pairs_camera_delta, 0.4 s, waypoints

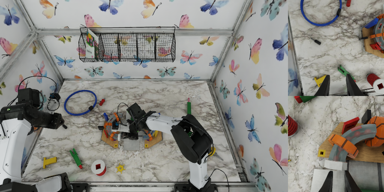R -112 216 873, -64 52 57, -8 -78 61, 22. L -395 119 739, 7 25 96, 99 13 -11, 29. Camera 883, 0 -63 -78

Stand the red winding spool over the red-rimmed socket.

R: position x=-25 y=+7 z=-69 rotation rx=-1.5 ry=+0.1 rz=-6.3 grip=+65 | L: position x=+0 y=+0 z=+0 grip=+1
